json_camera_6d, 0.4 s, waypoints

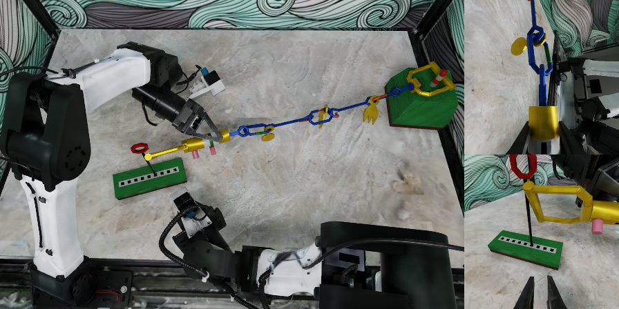R -103 98 629, -54 -61 58, 83 -51 23, 12. L -35 -40 651, 83 55 12, 11 5 -99, 28. Camera 698, -2 -42 -91
{"right": {"position": [-0.103, 0.098, 0.629], "rotation": [-0.150, -0.604, -0.783, 0.827, -0.510, 0.235], "gripper": 0.012}, "left": {"position": [-0.035, -0.040, 0.651], "rotation": [0.547, -0.837, 0.020, 0.111, 0.048, -0.993], "gripper": 0.028}}

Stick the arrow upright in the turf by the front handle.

{"right": {"position": [-0.103, 0.098, 0.630], "rotation": [-0.159, -0.604, -0.781, 0.827, -0.513, 0.229], "gripper": 0.011}, "left": {"position": [-0.020, -0.043, 0.659], "rotation": [0.556, -0.831, -0.019, 0.113, 0.099, -0.989], "gripper": 0.000}}
